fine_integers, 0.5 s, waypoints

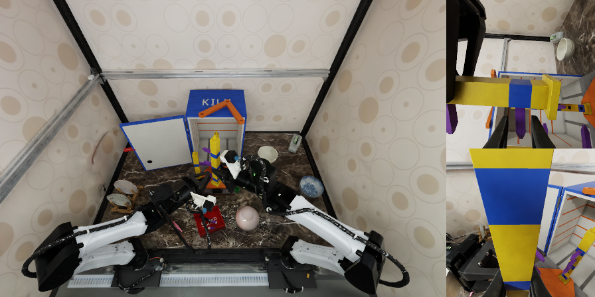R 235 -16 339, 52 83 -17, 85 -53 0, 22. L 245 25 269, 67 -74 1, -2 -4 -100, 25. Camera -145 -36 907, 64 0 -77, -1 -100 0
23534,-1553,33949,-17663,-9727,-14867,2193,24458,2523,26880,-7292,17777,-18296,2527

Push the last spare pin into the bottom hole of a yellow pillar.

26856,-4201,29422,-16643,-11719,-13854,0,22189,4791,24277,-9921,18340,-18903,2646
